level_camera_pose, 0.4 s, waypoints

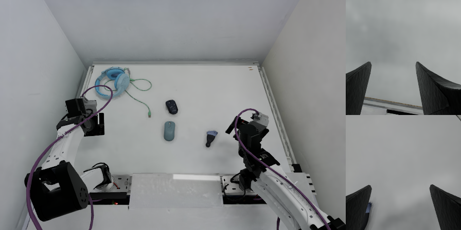R 323 742 345, 31 40 86, 91 13 -39, 92. L -377 767 337, -17 88 45, 98 13 13, 67. Camera 856, 0 87 49, 100 0 0
R581685336531540586591513461092 L406692334483588545598513513067

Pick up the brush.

L448688331496579562600506499066
